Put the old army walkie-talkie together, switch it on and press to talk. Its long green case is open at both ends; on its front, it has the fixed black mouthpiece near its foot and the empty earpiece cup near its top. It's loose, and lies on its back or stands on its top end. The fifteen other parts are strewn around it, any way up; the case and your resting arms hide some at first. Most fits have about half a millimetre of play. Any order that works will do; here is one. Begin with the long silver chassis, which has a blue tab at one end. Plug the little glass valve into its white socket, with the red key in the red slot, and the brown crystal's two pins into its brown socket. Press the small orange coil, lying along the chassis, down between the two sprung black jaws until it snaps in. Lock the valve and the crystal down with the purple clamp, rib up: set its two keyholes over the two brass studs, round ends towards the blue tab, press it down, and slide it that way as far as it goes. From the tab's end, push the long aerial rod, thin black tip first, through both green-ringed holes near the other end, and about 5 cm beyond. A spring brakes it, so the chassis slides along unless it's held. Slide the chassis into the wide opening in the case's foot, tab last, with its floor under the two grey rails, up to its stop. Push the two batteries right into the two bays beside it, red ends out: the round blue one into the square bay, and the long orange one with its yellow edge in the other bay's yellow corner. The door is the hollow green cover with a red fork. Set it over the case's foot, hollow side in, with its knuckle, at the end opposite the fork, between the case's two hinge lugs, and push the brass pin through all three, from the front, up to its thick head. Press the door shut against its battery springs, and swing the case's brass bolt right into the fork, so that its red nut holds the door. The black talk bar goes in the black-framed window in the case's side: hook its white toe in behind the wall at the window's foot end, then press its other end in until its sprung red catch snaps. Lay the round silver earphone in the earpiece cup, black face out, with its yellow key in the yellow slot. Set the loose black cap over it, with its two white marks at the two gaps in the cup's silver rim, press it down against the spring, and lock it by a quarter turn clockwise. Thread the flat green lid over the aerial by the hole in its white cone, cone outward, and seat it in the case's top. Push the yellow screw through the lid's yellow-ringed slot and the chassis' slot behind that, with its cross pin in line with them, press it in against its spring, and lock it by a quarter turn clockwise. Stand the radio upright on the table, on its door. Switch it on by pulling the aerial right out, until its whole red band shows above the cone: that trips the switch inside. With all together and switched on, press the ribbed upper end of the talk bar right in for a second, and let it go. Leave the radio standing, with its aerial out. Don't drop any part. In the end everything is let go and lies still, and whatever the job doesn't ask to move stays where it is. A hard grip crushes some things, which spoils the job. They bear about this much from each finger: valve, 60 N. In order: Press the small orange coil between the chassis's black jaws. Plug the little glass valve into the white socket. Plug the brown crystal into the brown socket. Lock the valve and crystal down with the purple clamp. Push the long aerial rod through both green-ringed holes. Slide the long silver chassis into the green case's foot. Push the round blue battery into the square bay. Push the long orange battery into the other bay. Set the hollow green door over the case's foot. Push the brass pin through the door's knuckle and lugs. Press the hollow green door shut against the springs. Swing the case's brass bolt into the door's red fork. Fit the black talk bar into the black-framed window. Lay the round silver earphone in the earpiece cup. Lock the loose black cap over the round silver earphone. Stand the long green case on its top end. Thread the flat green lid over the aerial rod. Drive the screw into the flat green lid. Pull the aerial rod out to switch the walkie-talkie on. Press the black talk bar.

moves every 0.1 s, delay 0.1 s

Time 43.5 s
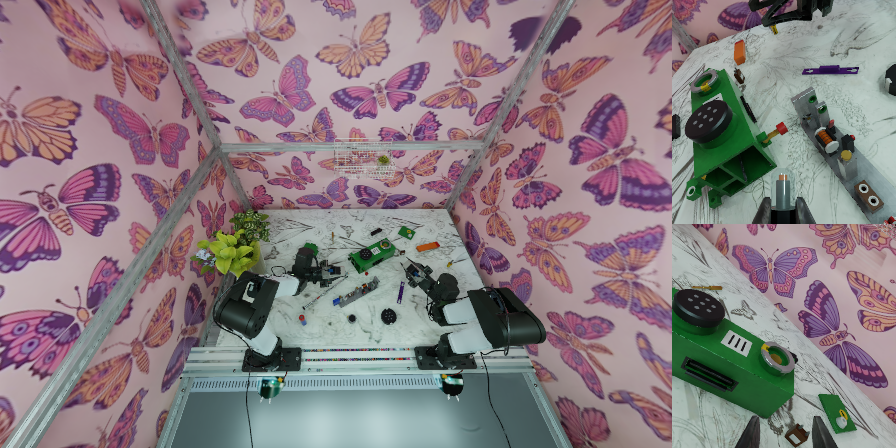C550 R568689362445510583562439548032 L510694351593532516502540408014

R464490485510474486500 L521483487511520493500
R465492483509474486500 L513489490507513495500
R466496483508474486500 L506495491503508497500
R467499483507474486500 L505497492501506498500
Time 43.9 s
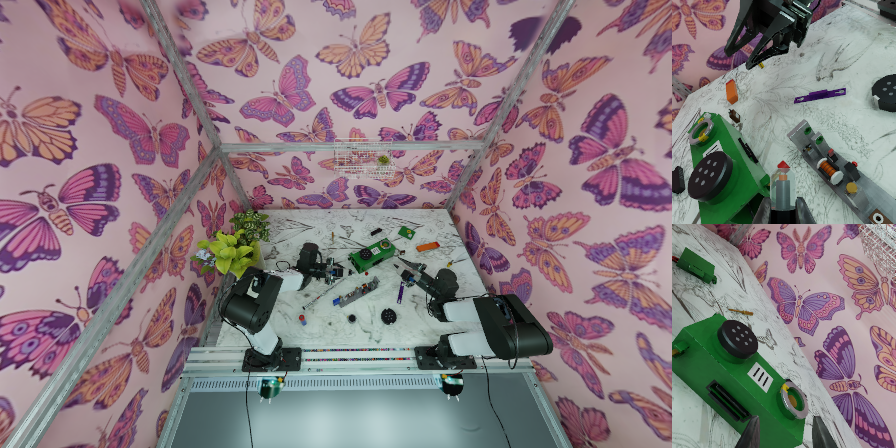C550 R558684359428509569541426552032 L514691349596527507492549413014

R467502482506474486500 L504498493500505498500
R467503481506474486500 L504498494499504499500
R468504481507474487500 L504498496499503499500
R469505481507474487500 L503498498
